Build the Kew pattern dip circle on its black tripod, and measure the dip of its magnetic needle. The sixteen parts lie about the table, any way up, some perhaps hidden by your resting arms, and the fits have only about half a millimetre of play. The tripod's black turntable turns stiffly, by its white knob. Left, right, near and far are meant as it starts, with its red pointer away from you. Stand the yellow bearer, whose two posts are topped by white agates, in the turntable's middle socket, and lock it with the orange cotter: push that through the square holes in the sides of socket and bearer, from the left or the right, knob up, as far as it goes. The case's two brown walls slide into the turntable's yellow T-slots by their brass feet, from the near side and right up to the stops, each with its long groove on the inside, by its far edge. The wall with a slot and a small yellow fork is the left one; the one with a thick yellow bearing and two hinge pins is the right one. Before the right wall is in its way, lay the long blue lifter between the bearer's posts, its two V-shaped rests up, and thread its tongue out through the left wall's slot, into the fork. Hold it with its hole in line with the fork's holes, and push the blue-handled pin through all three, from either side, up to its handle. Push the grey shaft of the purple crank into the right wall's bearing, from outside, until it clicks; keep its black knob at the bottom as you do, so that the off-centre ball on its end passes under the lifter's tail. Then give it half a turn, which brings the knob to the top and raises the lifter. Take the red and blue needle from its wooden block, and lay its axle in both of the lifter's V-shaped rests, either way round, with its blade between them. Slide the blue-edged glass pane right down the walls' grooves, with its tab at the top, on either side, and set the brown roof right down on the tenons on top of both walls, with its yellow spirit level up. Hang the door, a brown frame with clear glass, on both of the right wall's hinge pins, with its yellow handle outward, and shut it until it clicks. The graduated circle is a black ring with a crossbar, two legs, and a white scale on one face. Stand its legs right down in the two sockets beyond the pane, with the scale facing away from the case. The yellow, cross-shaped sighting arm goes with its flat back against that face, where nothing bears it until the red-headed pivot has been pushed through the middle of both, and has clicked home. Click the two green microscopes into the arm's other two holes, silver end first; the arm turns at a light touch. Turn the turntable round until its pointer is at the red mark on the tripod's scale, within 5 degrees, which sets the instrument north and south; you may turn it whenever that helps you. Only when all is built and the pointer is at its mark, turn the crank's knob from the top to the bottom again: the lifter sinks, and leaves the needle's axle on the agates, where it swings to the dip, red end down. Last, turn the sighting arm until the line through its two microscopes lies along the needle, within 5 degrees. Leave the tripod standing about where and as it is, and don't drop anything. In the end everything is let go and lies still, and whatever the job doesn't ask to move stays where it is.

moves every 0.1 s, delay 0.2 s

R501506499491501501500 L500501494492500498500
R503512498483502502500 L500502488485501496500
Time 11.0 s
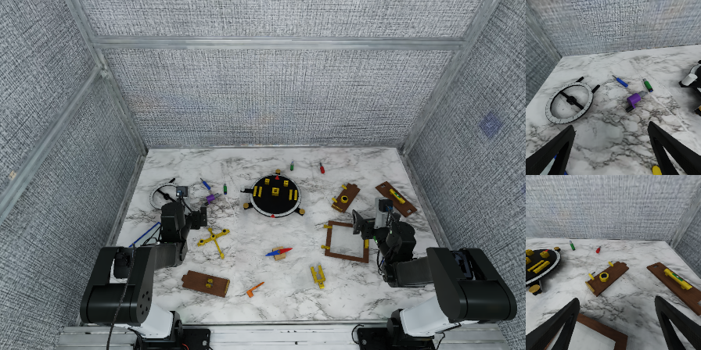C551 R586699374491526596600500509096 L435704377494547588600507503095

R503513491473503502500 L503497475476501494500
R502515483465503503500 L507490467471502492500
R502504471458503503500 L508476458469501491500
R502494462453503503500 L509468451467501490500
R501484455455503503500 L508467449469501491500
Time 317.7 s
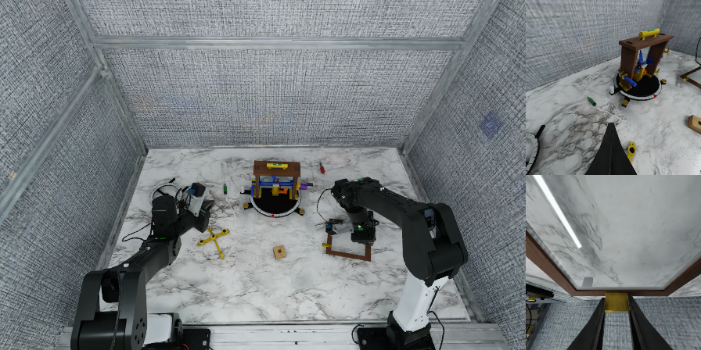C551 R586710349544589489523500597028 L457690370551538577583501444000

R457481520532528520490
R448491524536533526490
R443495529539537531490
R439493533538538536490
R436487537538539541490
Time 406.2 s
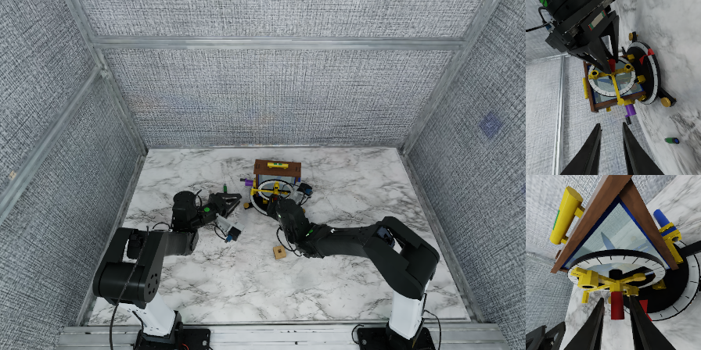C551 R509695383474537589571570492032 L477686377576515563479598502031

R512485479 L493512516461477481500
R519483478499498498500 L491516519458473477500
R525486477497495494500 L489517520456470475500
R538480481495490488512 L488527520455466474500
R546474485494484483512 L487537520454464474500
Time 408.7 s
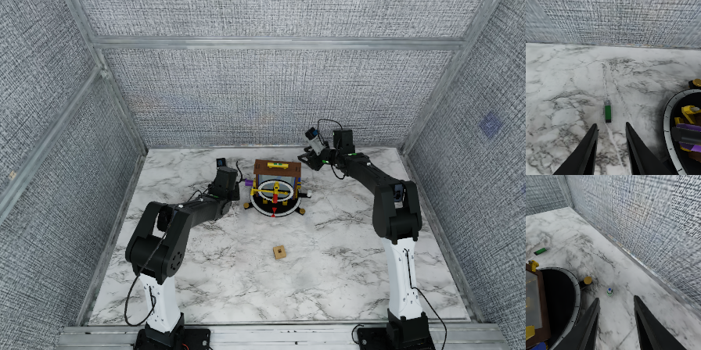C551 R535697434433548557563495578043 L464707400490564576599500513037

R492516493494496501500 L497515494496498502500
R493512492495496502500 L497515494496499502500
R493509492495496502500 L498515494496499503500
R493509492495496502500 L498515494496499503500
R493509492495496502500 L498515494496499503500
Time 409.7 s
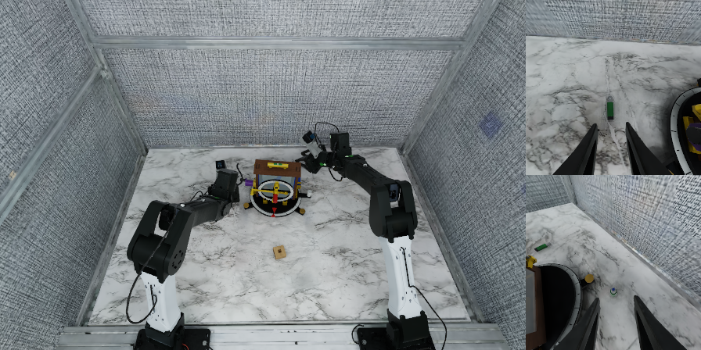C551 R533702433431550553560499580043 L463710399487566574599501516037

R500502499
R501502499
R501502500
R501502499
R501502500
R501502500
hold
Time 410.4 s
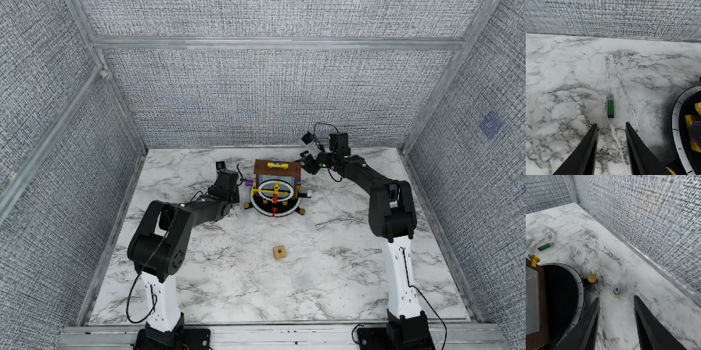C551 R532702433430550551559500581043 L463710398487567573599501516037

hold
R497507505500501500500 L495504508502498500500
R494513510500502499500 L490508515504496500500
R490520513 L490514519504496500500
R487519515 L491514522505496499500
R489512515503502500500 L495508524506498499500
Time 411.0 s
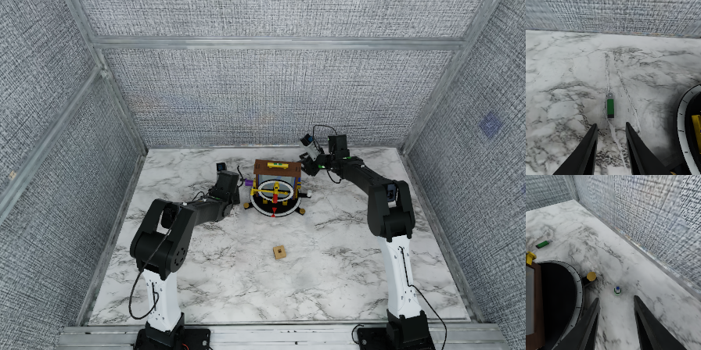C551 R531707433431552550559501581043 L462714398487568572599502516037

R491504516504502501500 L501501525507501498500
R494497515505501501500 L503498520506501498500
R494494513505500501500 L503498515505500499500
R496492510505500501500 L502498511503500499500
R496491508505500501500 L501499509
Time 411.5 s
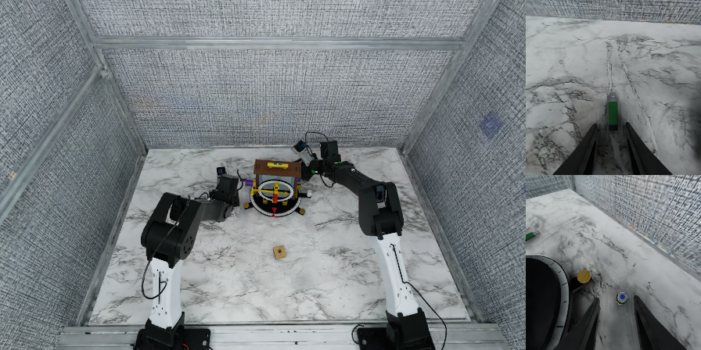C551 R527716435431553549559503581043 L461723402485568572598502518037

R497490507504500501500 L500499507
R498490507504500501500 L500499506
R498490507504501501500 L500499506
R498490507504501501500 L500499506
R498491506504500501500 L500499505
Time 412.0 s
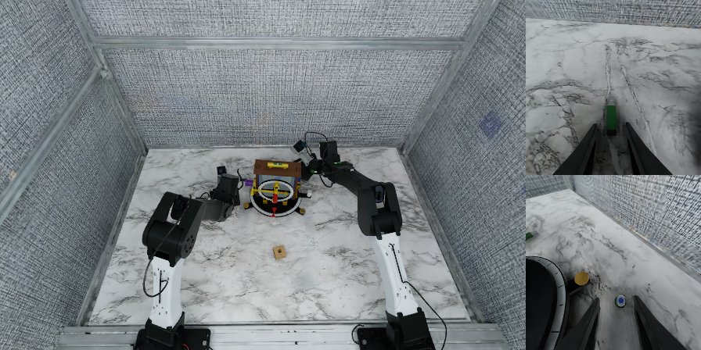C551 R527716436431553549559502581043 L462723403486567573598501518037

R499493505 L499499503
R499496503 L499499502
hold
hold
R500502499
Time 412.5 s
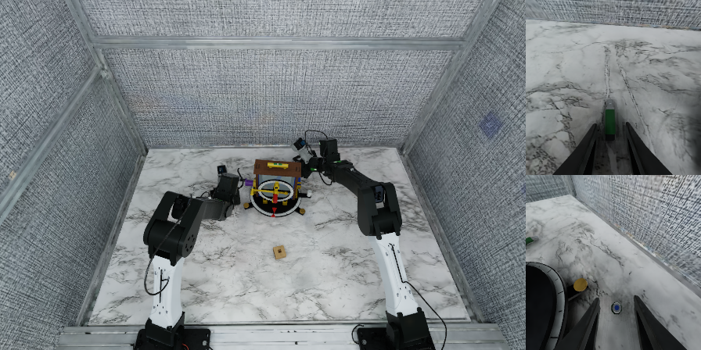C551 R526714438430550551559499581043 L462723404486567573598501518037

hold
hold
hold
R501501500499501500460 L500499500500501501463
R501501500499501500460 L500499500501500501463
R501501500499500500476 L500500499500500501484
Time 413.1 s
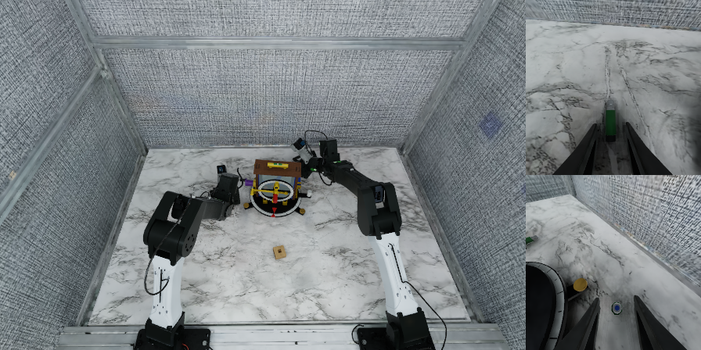C551 R526714438430550551559500581034 L462723405486567573598501518027

R501501500500500499489 L500499499500500500489
R501501500500500499489 L500500499500500500489
R501501500500500499489 L500500499500500500489
R501491500 L505494498500501501490
R502482500501500500490 L509489496500503501490
R502480499 L509485497
R502478498500500500490 L506481498
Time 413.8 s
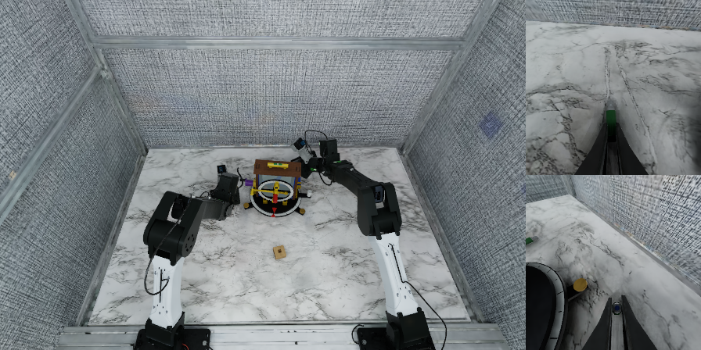C551 R526714438430550551559500581012 L462722405486567573598501518012

R502472498 L506475496
R502466497 L505470496500501500490
R506453499504502501490 L503458496502499499490
R510441501507503502490 L502447497504497499490
R525430486510507503490 L506450474503498499490
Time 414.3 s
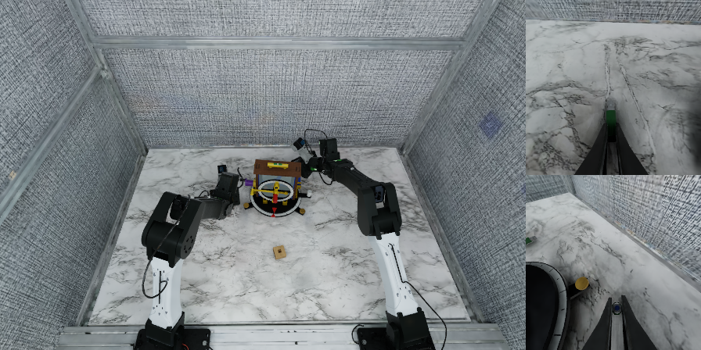C551 R526714437431552549559502581012 L461721403486569571599504517012

R539427469510509504490 L510458451501499499490
R551434450510512505490 L522470430500502499490
R559436447512514506490 L531480422498503500490
R558446442513514506490 L541485428499504500490
R554455438513513506490 L546486434501504499490
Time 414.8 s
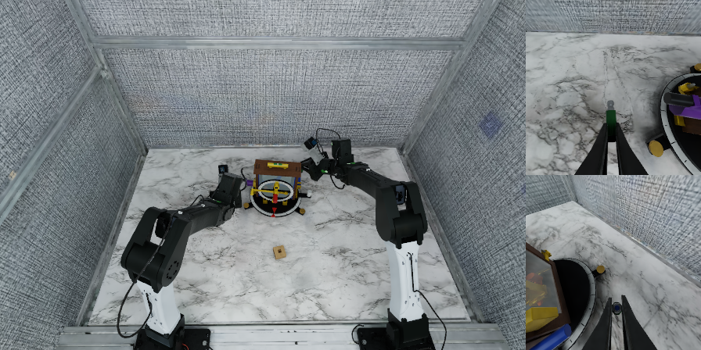C551 R536701423434552555565503576012 L467707388488569572599504513012

R546465438512512505490 L550489448502505499490
R542471438511511505490 L552492459503504499490
R533475446511508505490 L547496471503503499490
R526478451510506505490 L542497480503502498490
R520482460509504504490 L538497492504501497490
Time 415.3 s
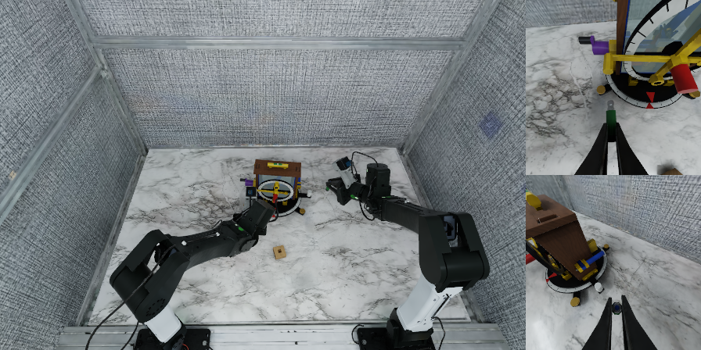C551 R556693395442546567576503565012 L490705365499569573600504498012

R516485464508503503490 L535496500505501496490
R514487471507503503490 L525497510503501497490
R512489474506503502490 L518498517502501497490
R510491479506502502490 L510495520502500497490
R509493481505502502490 L506495520502500498490
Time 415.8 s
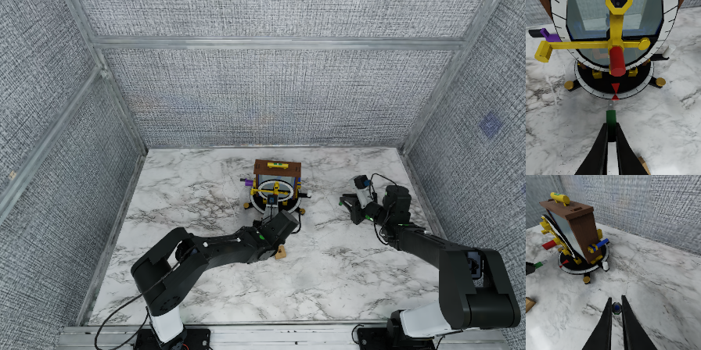C551 R564691379445541573580502559012 L505707362504568573600504492012

R508492488504502501490 L503493516
R507491493504502501490 L504492512502500498490
R505489497504502500490 L505492507502500497490
R504491497504501501490 L505493505502500497490
R504492497504501501490 L504494504
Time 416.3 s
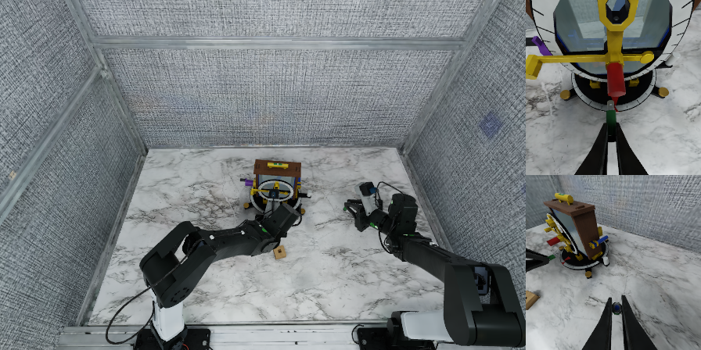C551 R566691375447540575582501557012 L505707368503568573600504492012

R504492497504501500490 L504495504
R504492496503501500490 L504494504
R503493496503501500490 L504495503
R503494497503501500490 L503495503
R501497498 L502496502
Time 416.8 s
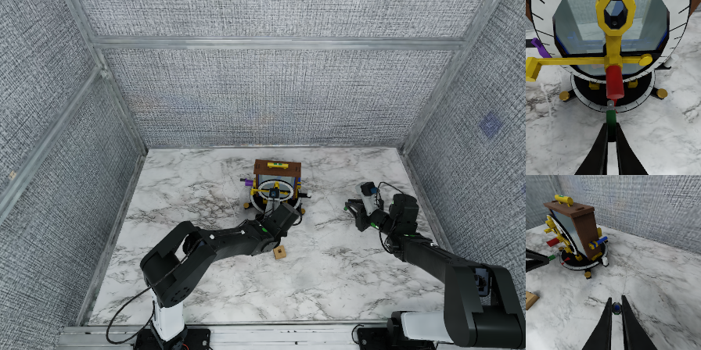C551 R567690375448539576582501557012 L506707368504567574600503492012

L501497502
L501498501
hold
hold
hold
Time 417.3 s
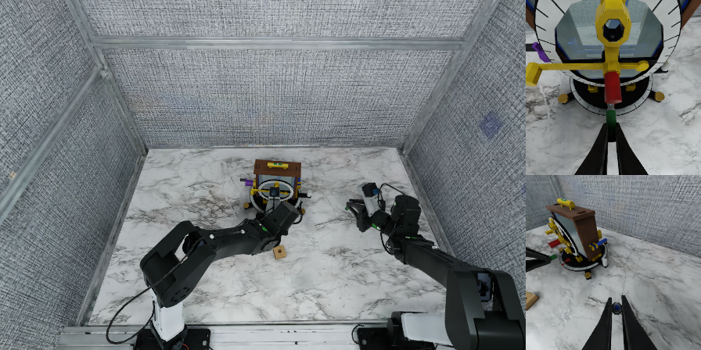C551 R567689374448537577583500556012 L507706369505567574600501492012

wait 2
L500499504502499502490
L501499509504499503490
L501501510503499504490
L499504508503499504490
L497503505502499504490
L496502504502499503490
